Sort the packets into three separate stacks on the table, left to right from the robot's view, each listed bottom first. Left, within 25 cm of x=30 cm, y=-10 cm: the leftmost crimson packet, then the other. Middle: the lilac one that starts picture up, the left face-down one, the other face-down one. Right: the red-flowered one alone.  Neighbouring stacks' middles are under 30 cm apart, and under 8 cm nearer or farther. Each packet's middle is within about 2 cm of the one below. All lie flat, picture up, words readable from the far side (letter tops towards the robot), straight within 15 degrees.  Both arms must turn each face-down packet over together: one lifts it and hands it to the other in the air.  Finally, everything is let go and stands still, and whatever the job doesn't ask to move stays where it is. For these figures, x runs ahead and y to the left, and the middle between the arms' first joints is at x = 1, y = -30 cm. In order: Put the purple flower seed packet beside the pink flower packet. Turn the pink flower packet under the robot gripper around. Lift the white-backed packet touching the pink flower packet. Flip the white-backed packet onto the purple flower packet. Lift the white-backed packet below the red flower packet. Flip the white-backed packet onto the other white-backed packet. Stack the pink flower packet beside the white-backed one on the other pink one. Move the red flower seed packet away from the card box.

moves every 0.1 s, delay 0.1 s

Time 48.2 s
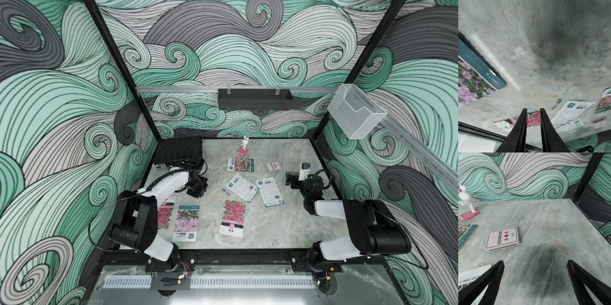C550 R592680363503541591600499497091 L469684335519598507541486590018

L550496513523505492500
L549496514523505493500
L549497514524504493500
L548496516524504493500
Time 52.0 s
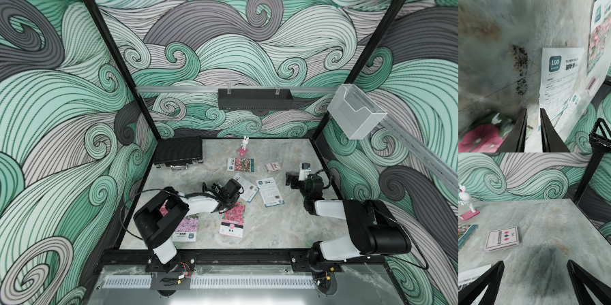C550 R592680363503541591600499497091 L509696337533583545551444565018

L508500508
L506502506
L505503505
L504503504
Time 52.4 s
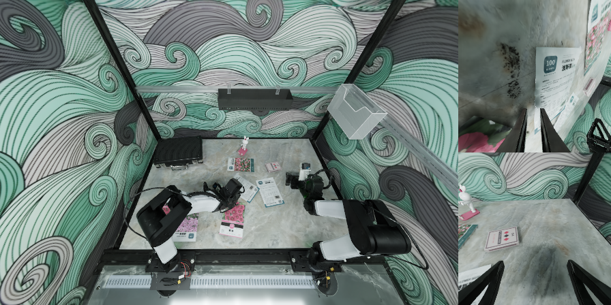C550 R592680363503541591600499497091 L511696339534582547550442565018

L502503503
L501503502
L501503501
L501503501
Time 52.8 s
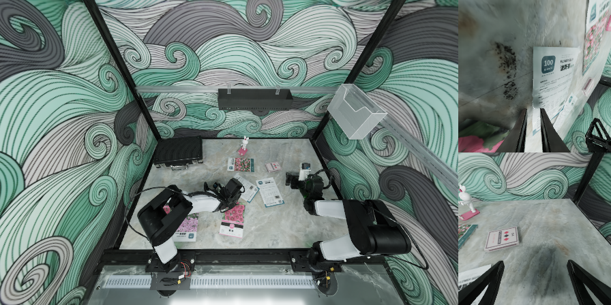C550 R592680363503541591600499497091 L511696339534581547549442564018

L500503500
L499503499
L498503498
L498503498
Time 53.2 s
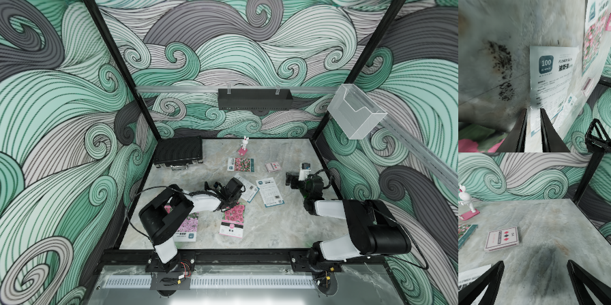C550 R592680363503541591600499497091 L512696340534581548549441564018

L498503498
L498503498
L498503498
L498503498
L499501499
L500499500
L501499502
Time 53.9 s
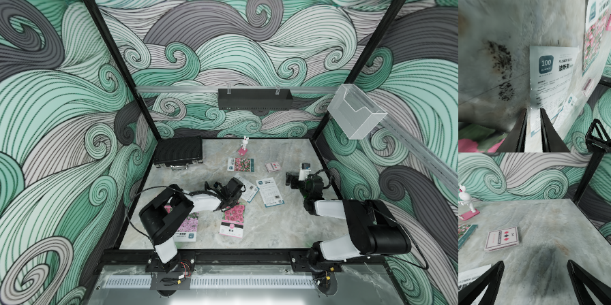C550 R592680363503541591600499497091 L512696340534581547550442565018

L503499504
L504499506
L505499506
L505500505
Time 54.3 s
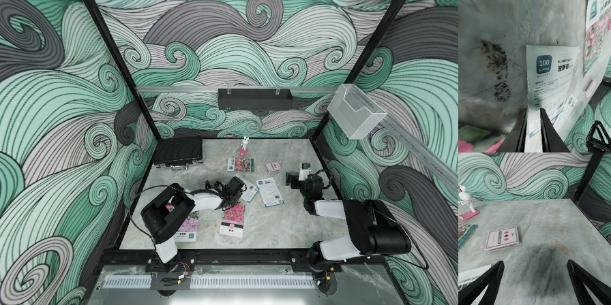C550 R592680363503541591600499497091 L513696341533582546550443565018

L504502503
L503502502
L502502501
L501502501500501499495
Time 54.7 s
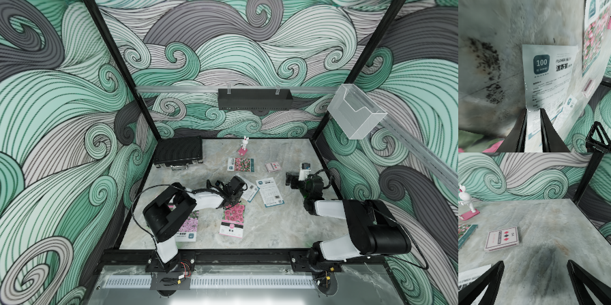C550 R592680363503541591600499497091 L514696342533582546550443565018

L501502501500501499495
L501501500501501499493
L501501500501501499494
L501500501501501499495
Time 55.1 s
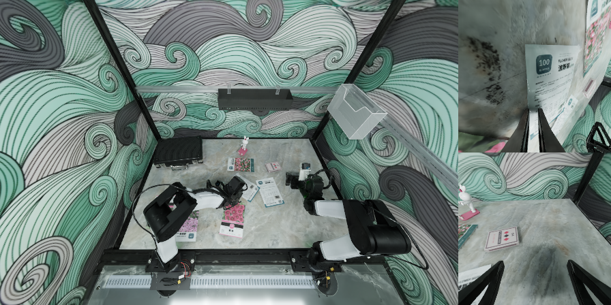C550 R592680363503541591600499497091 L514697342533582546550443565010

L501499501501501499495
L501498501501501499495
hold
hold
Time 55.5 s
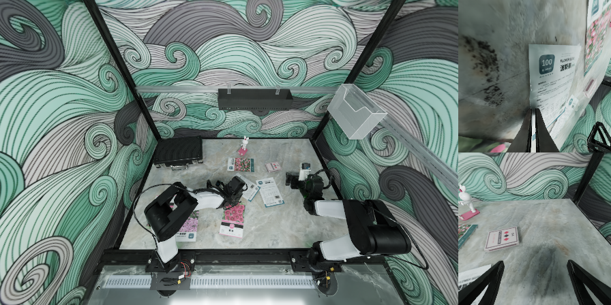C550 R592680363503541591600499497091 L514697342533582546551443565004

hold
L500498500500500499506
hold
hold
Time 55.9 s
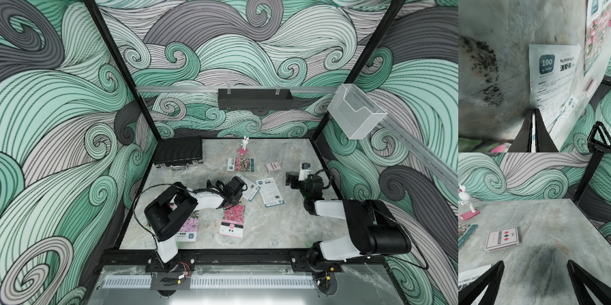C550 R592680363503541591600499497091 L514697342534582546551443564003

L500494500
L500489500
L500485500
L500481500
L500477501
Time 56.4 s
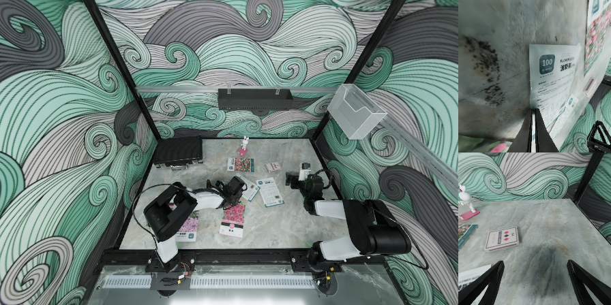C550 R592680363503541591600499497091 L514697341534582545551443565003

L502473503
L504475505
L505477507503499498500
L506480508504499497500
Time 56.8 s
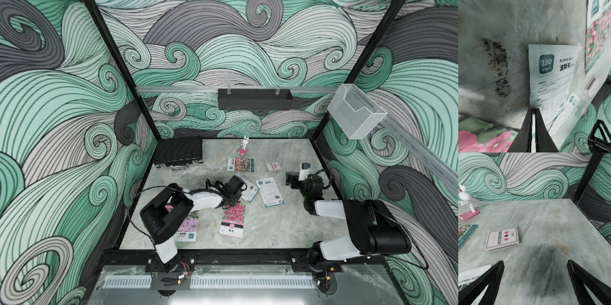C550 R592680363503541591600499497091 L513695340532584543553446566003

L506481508504499497500
L506480509504499497500
L506480509504499497500
L506481508504499497500
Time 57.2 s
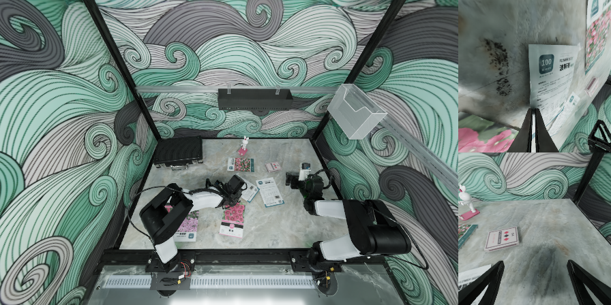C550 R592680363503541591600499497091 L513694340532584543553446566003

L504487506504499498500
L501495503
hold
hold
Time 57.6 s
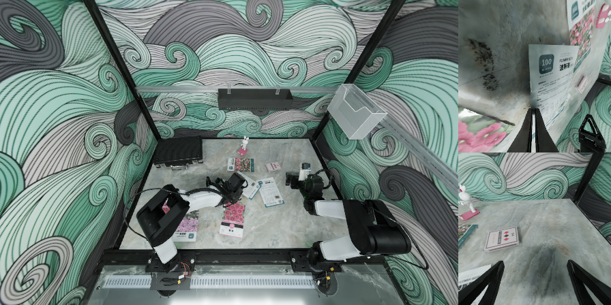C550 R592680363503541591600499497091 L514690342534582546551443564003

hold
hold
hold
hold
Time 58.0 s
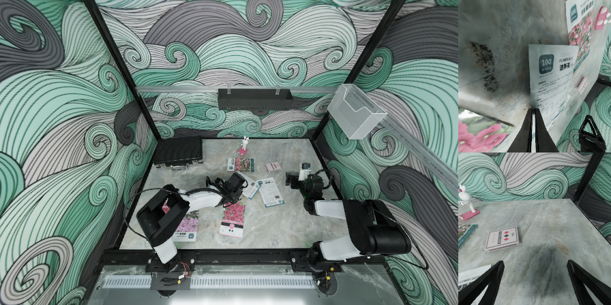C550 R592680363503541591600499497091 L514690342534582546551443564003

hold
R497499499499497498500 L497494499499503500500
R494498498497494496500 L493487499499507500500
R488496496495489492495 L488476497499513500500
R484493495493484489495 L484465496500518499500
R481491495493480487492 L482459494500523499500
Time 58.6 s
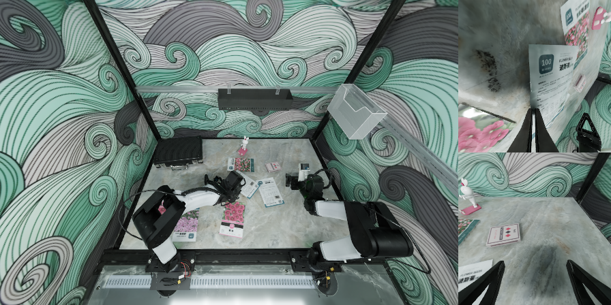C550 R591681362500544590600495503088 L511686343536582545553443562003

R479493494493478486492 L482458492499527500500
R482499493493482489494 L488471490498524501500
R481500491493480489493 L487474487497526502500
R479498491494478488495 L485475483496529502500
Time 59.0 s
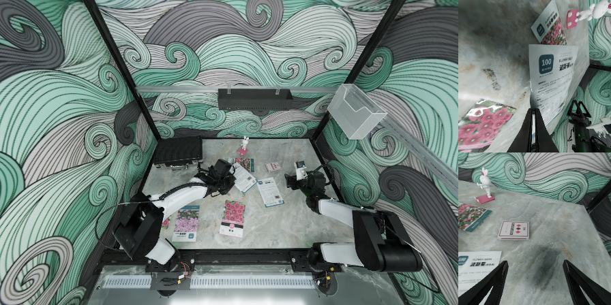C550 R586678361490549586597485520077 L505672345544580541562440550003

R476493491495474487492 L481470485496531502500
R475491491497472487494 L481466486497532500500
R474492489498471488492 L483470484497534500500
R474494488498471488495 L484477480496535500500
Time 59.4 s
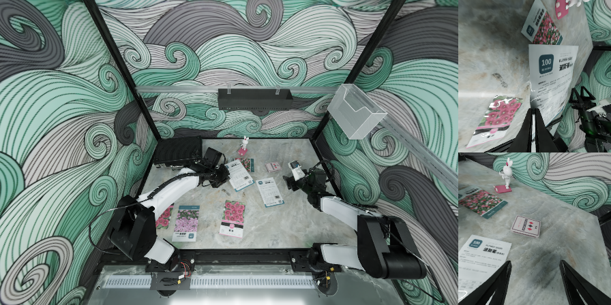C550 R581676359477555581588475541067 L499662346551581529574442534003

R474494487499470489493 L485487480495535500500
R475492488501470490495 L486496480494535500500
R474491487503469491493 L488504480493532500500
R474491487504469492500 L490505481493529499500
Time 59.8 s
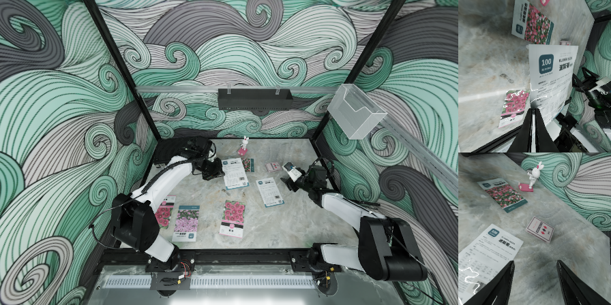C550 R574675357463558572571467563059 L493655345555582515581443512003

R473490487506469493494 L494503483494524498500
R474490487507469494500 L496502485495520497500
R474492486507470495495 L499502486495514497500
R474493486508470496500 L501502488495509497500
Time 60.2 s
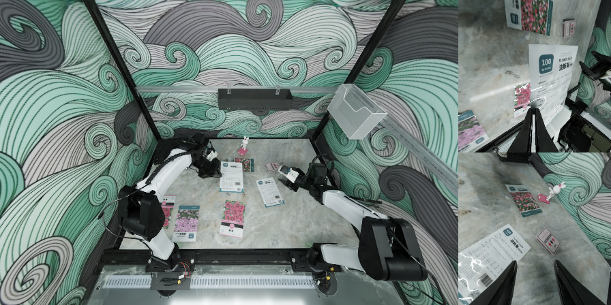C550 R568672355449557564548457576052 L490655343555583502583445496003

R473494486508470497500 L502502490495506497500
R474494486509470498500 L503502493495504496500
R474493486511471499495 L503502494495503496500
R473492485512471500495 L503502495495503496500
